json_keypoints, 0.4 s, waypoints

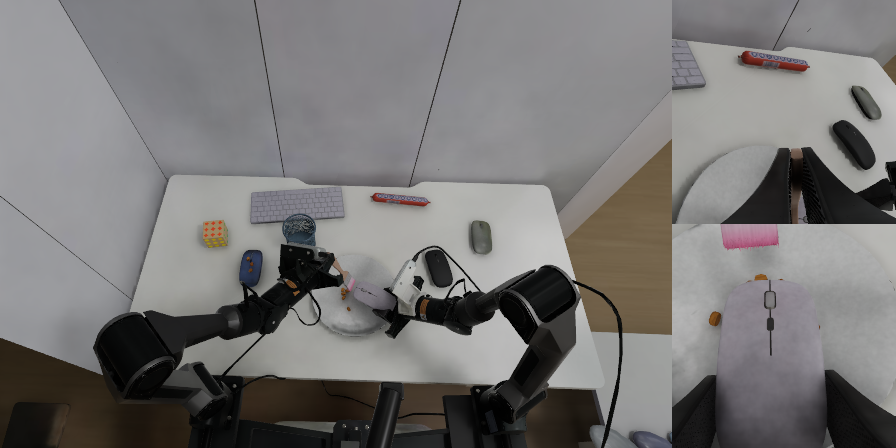R 232 -71 60, 36 64 -68, 87 -49 0, 56. L 284 67 198, 73 -54 -41, -35 -82 45, 5. Camera -109 46 1029, 50 1 -86, 2 -100 0
{"right": {"points": [188.7, -147.6, 141.6, 198.7, -52.6, 59.7, 264.6, -90.0, 59.4]}, "left": {"points": [196.8, 132.4, 247.7, 279.8, 56.8, 203.7, 288.7, 77.2, 192.3]}}

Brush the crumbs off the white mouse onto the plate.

{"right": {"points": [189.1, -147.2, 141.5, 216.7, -62.3, 59.5, 247.2, -79.6, 59.3]}, "left": {"points": [197.0, 132.1, 278.9, 280.8, 58.7, 233.1, 287.8, 75.1, 224.1]}}
